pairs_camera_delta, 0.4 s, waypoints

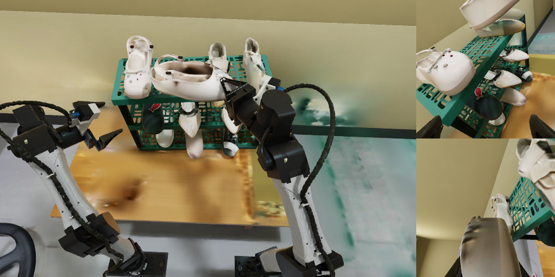R 45 -132 622, -52 -69 51, 16 51 84, 45. L -287 -60 695, 71 -44 55, 56 82 -7, 93. Camera 998, 2 -55 -83

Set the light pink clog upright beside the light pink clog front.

R: position x=+5 y=-3 z=-17 rotation rx=+2.7 ry=-0.6 rz=+1.1 grip=-45 | L: position x=-2 y=+2 z=+5 rotation rx=-2.3 ry=+0.1 rz=-0.8 grip=+1
